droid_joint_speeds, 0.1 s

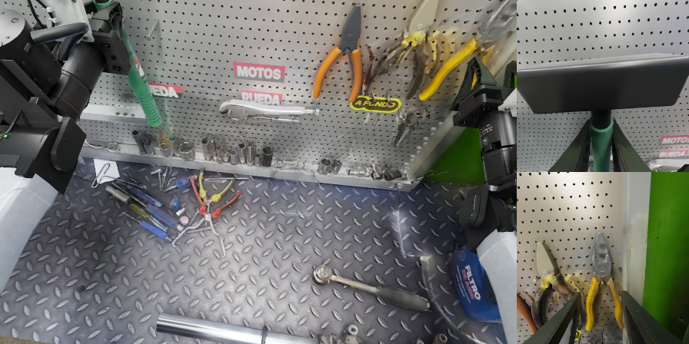R joints -13 102 85 30 -13 7, 551 -319 429, 97 1 22, 3 -100 -6, 55. L joints 4 96 98 4 4 3, 532 255 484, 99 0 10, 1 -100 -6, 27. Camera 131 -21 724, 54 7 -84, 13 -99 0

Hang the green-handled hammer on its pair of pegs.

[-0.04, -0.42, -0.27, -0.83, -0.21, -0.48, 0.40, 0.00, 0.15, -0.06, 0.38, 0.02, -0.02, 1.00]
